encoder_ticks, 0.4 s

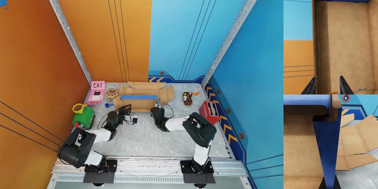R joints 43 109 49 31 41 18, 406 -70 92, 93 -1 -36, -1 -100 2, 9. L joints -21 82 20 55 10 88, 350 135 160, 84 -52 -13, -14 2 -99, 35. Camera -123 40 882, 64 1 -77, 1 -100 0
2542,3285,2604,2398,2511,2255,9,1804,2983,2273,2672,2165,3046,35

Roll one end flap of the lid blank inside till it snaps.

2492,3165,2728,1975,2386,2340,0,1859,2722,2318,2248,2141,2770,35
